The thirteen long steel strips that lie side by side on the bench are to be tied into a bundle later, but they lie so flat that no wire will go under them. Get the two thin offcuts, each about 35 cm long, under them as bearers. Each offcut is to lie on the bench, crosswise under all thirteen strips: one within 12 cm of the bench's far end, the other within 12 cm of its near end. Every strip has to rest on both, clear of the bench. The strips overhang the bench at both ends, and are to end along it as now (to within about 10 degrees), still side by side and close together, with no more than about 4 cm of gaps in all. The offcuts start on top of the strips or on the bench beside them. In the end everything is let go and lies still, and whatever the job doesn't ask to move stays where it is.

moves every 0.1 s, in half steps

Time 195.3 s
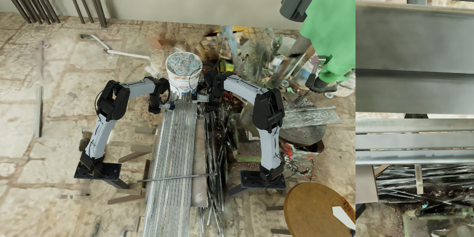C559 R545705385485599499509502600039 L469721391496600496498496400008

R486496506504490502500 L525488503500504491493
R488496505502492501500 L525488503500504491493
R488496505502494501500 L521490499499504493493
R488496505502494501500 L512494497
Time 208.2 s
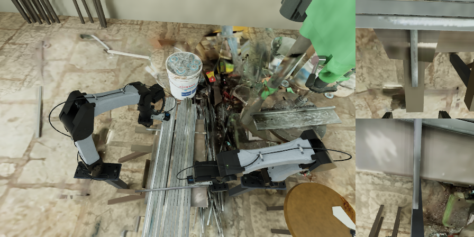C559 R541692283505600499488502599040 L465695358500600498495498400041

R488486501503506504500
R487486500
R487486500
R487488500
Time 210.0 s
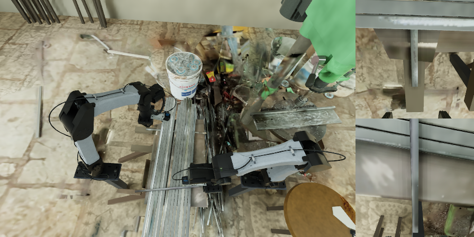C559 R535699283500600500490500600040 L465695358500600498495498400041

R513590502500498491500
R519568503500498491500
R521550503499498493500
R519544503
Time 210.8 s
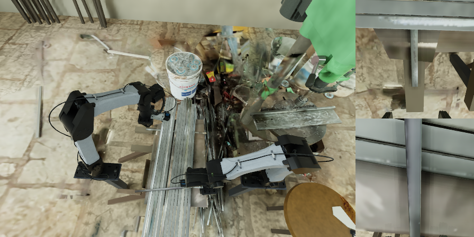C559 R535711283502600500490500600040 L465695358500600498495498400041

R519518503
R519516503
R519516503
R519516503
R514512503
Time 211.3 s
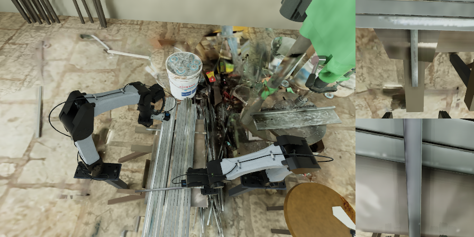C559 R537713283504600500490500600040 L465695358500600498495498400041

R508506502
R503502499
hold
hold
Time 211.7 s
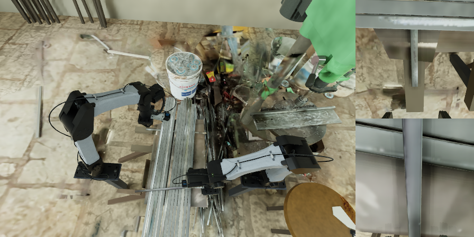C559 R537713283504600500490500600040 L465695358500600498495498400041

R500500500499498502460
R500500500499498502460
R500500500500498500485
R500498500500500500493
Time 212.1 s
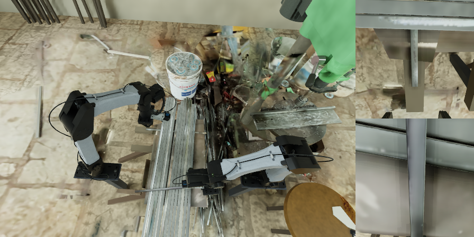C559 R537714283504600500490501599008 L465695358500600498495498400041

R500498500500500500493
R500498500500500500493
R500492500
R500484500
R498470499
R496454498
R489442499
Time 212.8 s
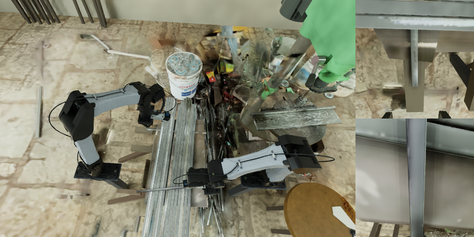C559 R540711283508600500489501599008 L465695358500600498495498400041

R483436498500500509493
R475440497498500513493
R470444497499500515493
R472458498498500513493
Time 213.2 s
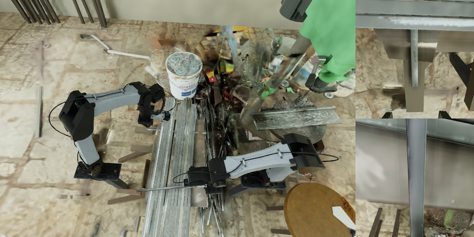C559 R540706283508600500489501599008 L465695358500600498495498400041

R474466498499500511493
R477470498499500511493
R477472498499500511493
R479474498499500511493
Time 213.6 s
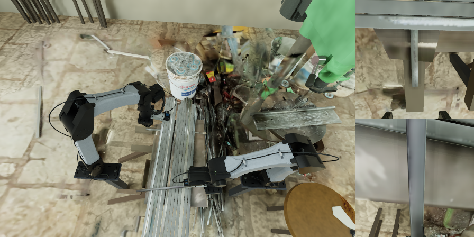C559 R539706283508600500489501599008 L465695358500600498495498400041

R479474498499500511493
R481478497499500511493
R489484499499500506493
R496492500
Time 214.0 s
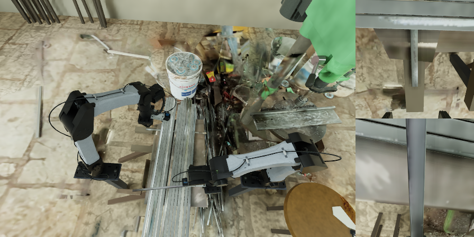C559 R537703283503600500489501599008 L465695358500600498495498400041

hold
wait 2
R511500481500492500493
R523500462500484500493
R545502431500468500493
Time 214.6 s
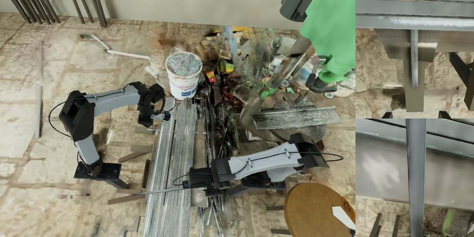C559 R537701279501600500484501599008 L465695358500600498495498400041

R569508409501456498493
R587516400503450495493
R589518401504450493493
R585518404504452493493
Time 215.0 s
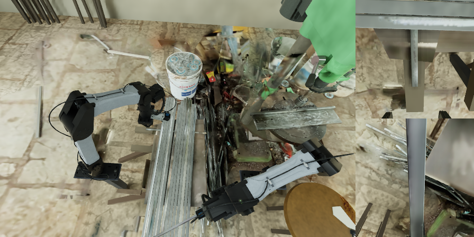C559 R548700260500600499454501589008 L465695358500600498495498400041

R586518406504454493493
R585518408505456494493
R584520410505458494493
R570544425508466493493
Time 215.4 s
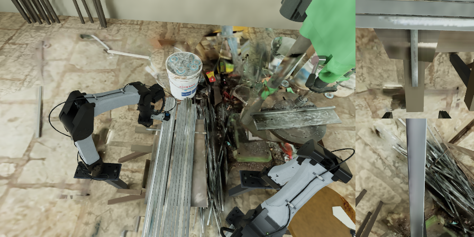C559 R562701243501600500429501571008 L465695358500600498495498400041

R553568441511474492493
R529592468512488490493
R519604494514498489493
R517598515515504487493
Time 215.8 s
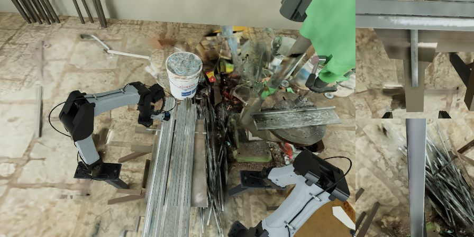C559 R564711235502600501423501563008 L465695358500600498495498400041

R523588525517504488493
R523566522514504489493
R519554520512504490493
R521542521511504492493
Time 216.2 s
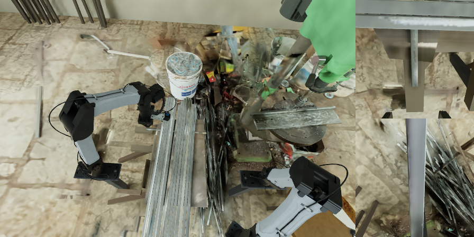C559 R565718235504600504423500564008 L465695358500600498495498400041

R521536521510504494493
R521532521508504493493
R519530520508504493493
R521530521510504494493
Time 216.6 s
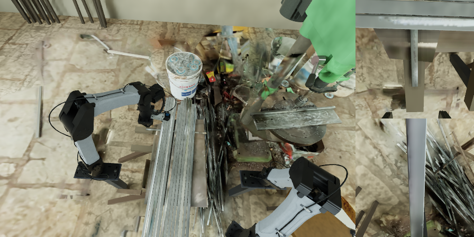C559 R565719236504600504423500564008 L465695358500600498495498400041

R519530520510504494493
R516524517508502493493
R509514509504502495493
R505504503
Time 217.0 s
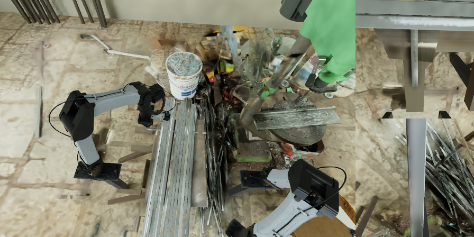C559 R567722238507599508424500565008 L465695358500600498495498400041

hold
R489502504500508500493 L503502475
R477500506500516500493 L505504449
R454500513500530500493 L505510404499498497500
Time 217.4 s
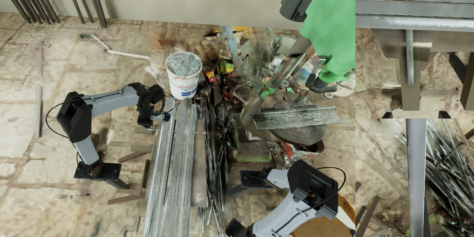C559 R566723239508599508426500568008 L465694354501600499495499400041

R431498518497544501493 L508518366497498496500
R415492514496552505493 L508522348495496496500
R409486509495552506493 L508522343494494495500
R410486507495552506493 L501524343493492496500
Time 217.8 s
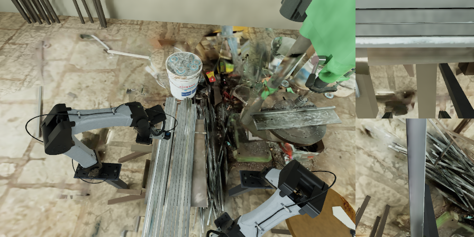C559 R555723243509599506447500584008 L468695331505600500491501400041

R411488510495554506493 L496526344493488496500
R413488513496554507493 L491526346493486496500
R414488516496554507493 L485526348493484496500
R412486517498554508493 L480528350494484499500
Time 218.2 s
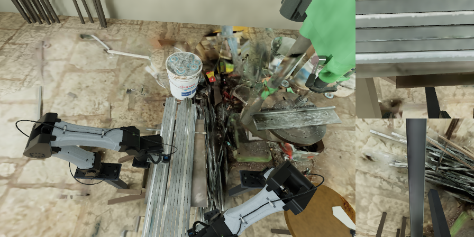C559 R542724245507600502472500596008 L468696305511599499488500401041

R411486519498556508493 L474528354496484500500
R421488515498550508493 L467528359497482501500
R431488513498542508493 L459528364498480499500
R448488510499532506493 L454528371501480498500
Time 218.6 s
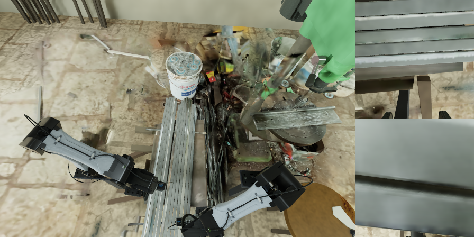C559 R532724248505600500496500600008 L465698278514599495487497401041

R456486508499524506493 L451528376504478497500
R469486505500516504493 L454530398505478498500
R474488503500510504493 L462532414507478499500
R479488503500506504493 L477522442507480499500
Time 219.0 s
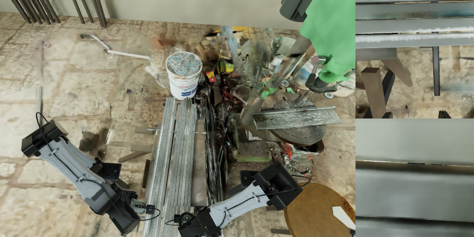C559 R530723248505600500503500600008 L457701259515599496490497401041

R479488503 L490514457506484496500
R480488504 L500508478504488495500
R480488504 L503510490504492495500
R482490505 L506510496506496496500
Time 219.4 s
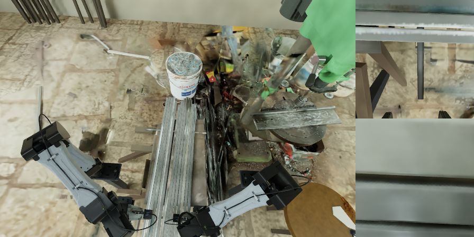C559 R528723248504600499504501600008 L456701256516599497495497400041

R488494503 L505510498505498498500
R495496502 L505510498505500498500
L504510497
L504508497
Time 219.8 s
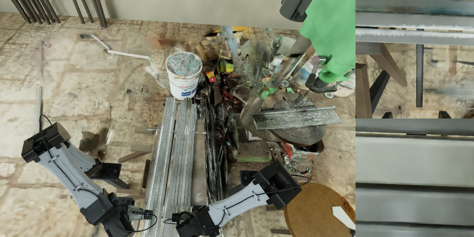C559 R527722248503600499505501600008 L456702255516599498496499400041

L503504499
hold
hold
hold
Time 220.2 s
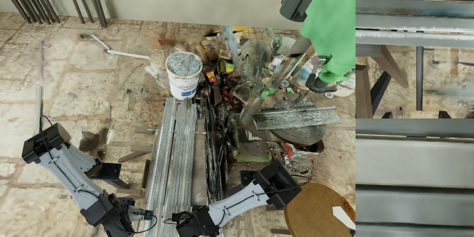C559 R527722248503600499505500600008 L456702255517599499496500400041

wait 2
L502522496
L505542494
L503560499
L492572512508500506500
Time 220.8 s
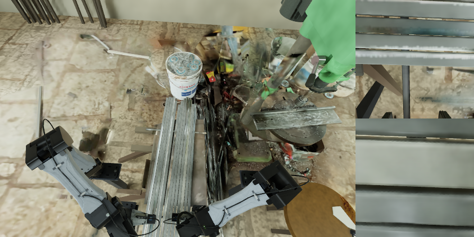C559 R527722248503600500505500600008 L460707251520598495496496400041

L486572520509500509500
L487564522509500509500
L487552522507500508500
L486546524506500505500
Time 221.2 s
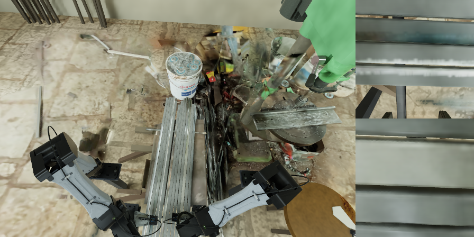C559 R527722248503600500505500600008 L461714251520598496496497400041

L484540523506500505500
L483536525507500508500
L485528526507500508500
L483522525506500505500
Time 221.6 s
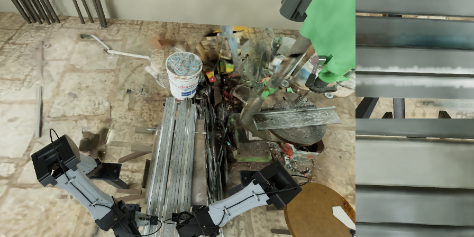C559 R527722248503600500505500600008 L461717251519598497496497400041

L484518523506502505500
L483516525506500505500
L483516525506500505500
L483516525506500505500
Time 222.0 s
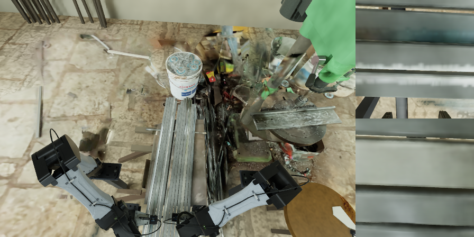C559 R527722248503600500505500600008 L460718252518598498496498400041

L489510519505502504500
L495504511
L499502506
L498500504
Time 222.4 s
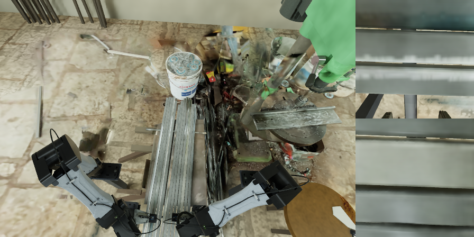C559 R527722248503600500505500600008 L459719253517599499495500400041

hold
L499500502500498500460
L499500502500498500460
L500498500500498500486
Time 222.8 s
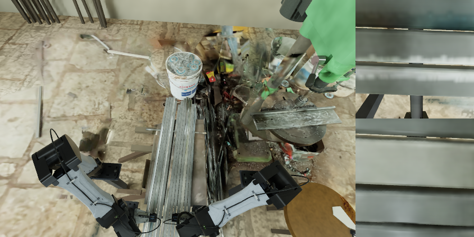C559 R527722248503600499504501600008 L459720254517599500495500400008

L499498497499500502493
L499498497499500502493
L500498496497500501493
L503498495
L500498496
hold
L500498496
L502498496
L502498496
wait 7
R499492506 L501490503
R501484512 L501482507
R502468519 L505468513
R504454524 L507458517
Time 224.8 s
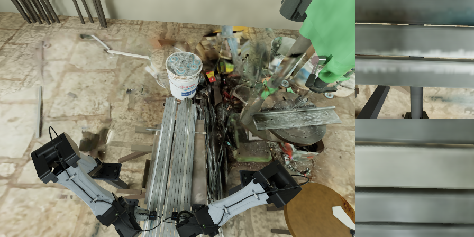C559 R527721250503600501506498600008 L458717257516599501494502400008

R506444525 L508452515495500496493
R504442524 L509450513495498496493
R504448529 L509456518495498496493
R505442536495498502493 L513452524494498495493
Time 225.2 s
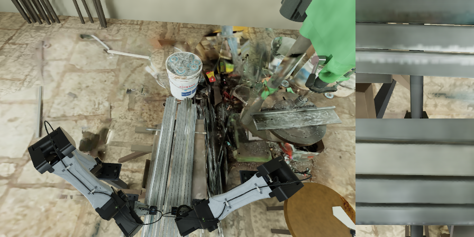C559 R527717255504600502506497600008 L458713262515599502494503400008

R509446545494496504493 L515462532492498494493
R509456551494498504493 L516472541493500492493
R509466560496498505493 L511484550496500494493
R510472567497498505493 L509490558
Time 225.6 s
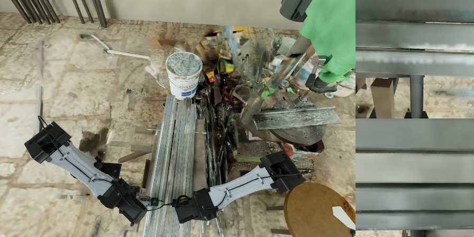C559 R528715262506600500505499600008 L459710268514599499495500400008

R510474565499498506493 L510492556501500494493
R508474557498498508493 L508492548499500493493
R506474547498498508493 L506492538501500494493
R506480538498498508493 L506498529501500494493
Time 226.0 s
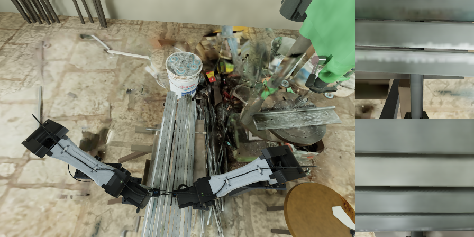C559 R528715270506600500505500600008 L460710276513599499495499400008

R506482529499498506493 L506500523499500493493
R506486525499500506493 L504502520501500494493
R503486517499500506493 L505502509501500494493
R505492512501498507493 L504506502503500495493
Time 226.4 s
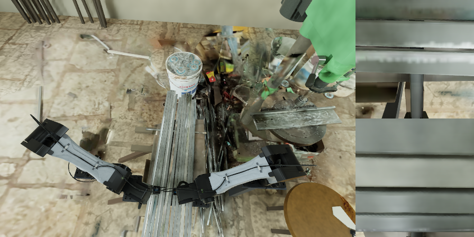C559 R529715271506600499505501600008 L460711278514599497495498400008

R507496508502498505493 L503508499503500495493
R506500505502498505493 L502510496503500495493
R506500505 L501510498
R506500505 L503508499
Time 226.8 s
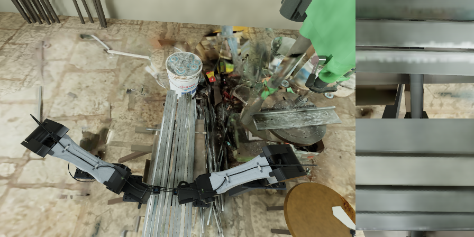C559 R529715271506600498505501600008 L460712278515599497495498400008

R506498505 L503506499
R506500505 L503504499
R506498505 L503504499
R506498505 L503504499
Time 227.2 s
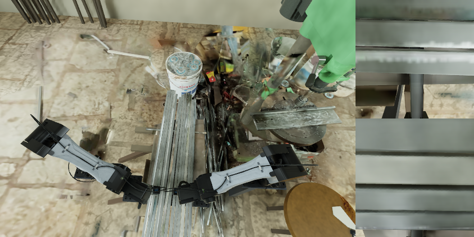C559 R529715271505600498505502600008 L460712278515599497495498400008

R506500505
R506500505
R506500505
R505498504
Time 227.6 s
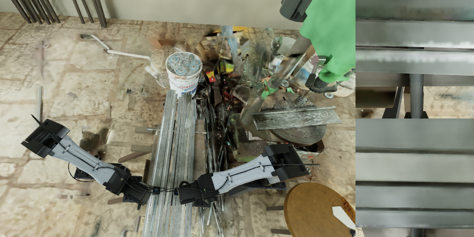C559 R529715272503600499504501600008 L461712277516599498495499400008

R505500504
R505500504
R503498504
R503500504
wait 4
R501498503500500500533 L501498503501500498534
R501500503500500500533 L501498503500500500534
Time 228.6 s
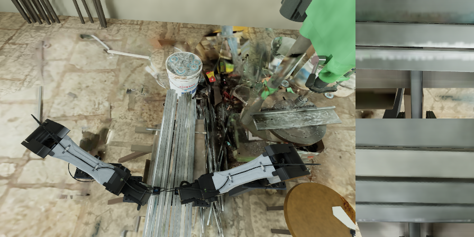C559 R529715273503600501505499600029 L461712277517599498496499400030

R498500499500500500521 L497500501500498500522
R498500490 L496502500
R497500488494500499500 L496502500
R497500488494500499500 L494502499
R497490488494500499500 L496494500
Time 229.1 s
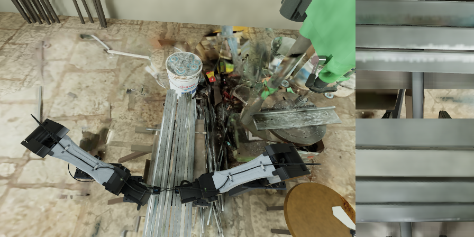C559 R529715274503600502505498600039 L461712278518598499496500400041

R499482488 L496484500
R495466488 L498468499
R486450489496500505500 L505454494
R486422487494500508507 L504430491495500496507
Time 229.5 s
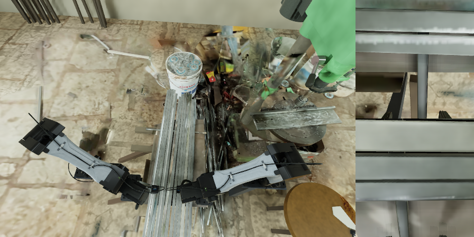C559 R532712274508600503505497600041 L459708279515599500496501400043

R494402486493500510507 L494412490495500496507
R514394485494500513527 L475402492495500496527
R528394483494500513525 L461402492495500493524
R536408482495500511527 L460416491496498494527
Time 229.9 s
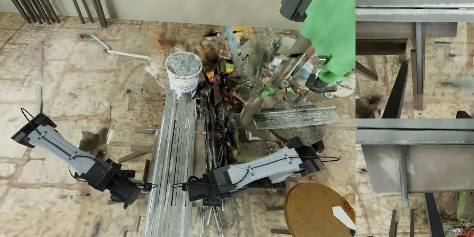C559 R539696274507600502504497600074 L452692279515599499494500400075

R528422480493502510516 L466428492496496494517
R515444483494504508513 L478448494497494496514
R508458484495504506507 L488462497497494496506
R497472483495502506500 L497478496
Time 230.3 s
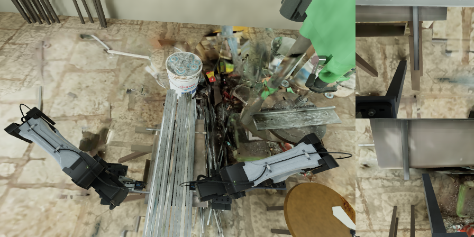C559 R543688274505600502504498600091 L447685278516599499495499400092

R493480483495502506500 L502486496
R490484484495502506500 L505490498
R489484486495502506500 L505490498
R489484486495502506500 L505492498
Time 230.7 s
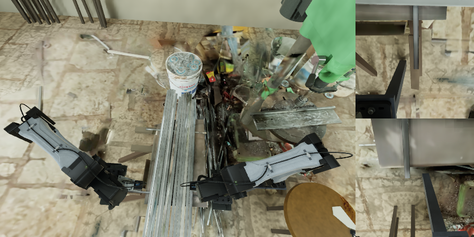C559 R543688274505600502504498600091 L447684278516599498495499400092

R489486486495502506500 L505492498
R492488489496502505500 L504494497
R495494493 L503496499
R497496496
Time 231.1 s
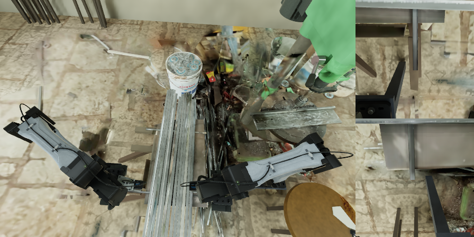C559 R542686272503600500505500600091 L448683278517598498496499400092

hold
hold
hold
hold
hold
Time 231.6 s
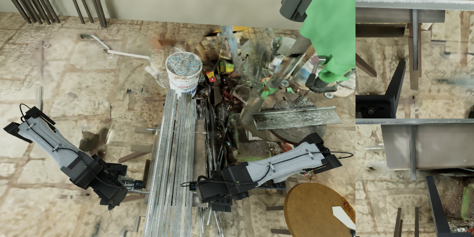C559 R542686272503600500506500600091 L448683278517599498496499400092

hold
hold
hold
hold
